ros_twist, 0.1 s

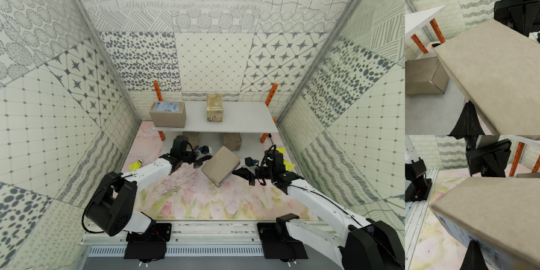R 221 -98 180, 13 94 -32, 99 -15 -2, 0. L 304 13 181, 16 -93 -34, -98 -10 -19, 0. Camera -36 57 783, 63 0 -77, 0 -100 0

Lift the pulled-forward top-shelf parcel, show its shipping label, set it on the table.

right_twist: {linear: {x: -0.012, y: 0.053, z: -0.136}, angular: {x: -0.08, y: 0.05, z: 0.07}}
right_gripper: {position: 0.000}
left_twist: {linear: {x: 0.003, y: 0.027, z: -0.138}, angular: {x: 0.09, y: -0.14, z: -0.17}}
left_gripper: {position: 0.000}
